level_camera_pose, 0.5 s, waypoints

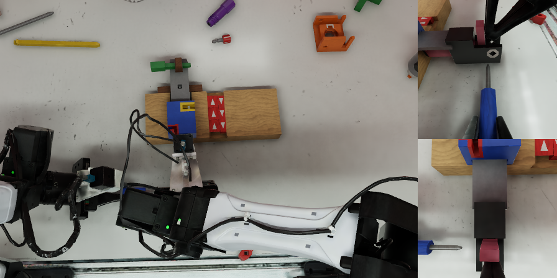R -9 802 158, -3 89 45, 100 0 7, 0. L -123 829 162, 87 49 4, 4 1 -100, 16. Camera 854, 4 95 31, 100 -4 0
R498701290497589545600500507000 L469707290587549504504501400016

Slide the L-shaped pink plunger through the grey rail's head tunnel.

R497700289497590544600501507000 L469707290587549504504501400000
